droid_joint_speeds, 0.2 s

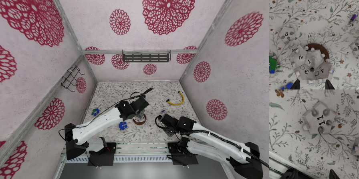R joints 52 56 44 -71 10 10, 116 -199 107, 21 -2 -98, 66 -74 16, 43. L joints -59 84 81 -59 -14 -25, 217 25 228, 46 -26 -85, -50 -87 0, 35. Camera -56 59 799, 64 0 -77, 0 -100 0

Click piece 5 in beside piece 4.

[-0.38, -0.02, -0.01, 0.01, -0.15, -0.09, 0.60, 0.00, 0.00, 0.00, 0.00, 0.00, 0.00, 0.62]
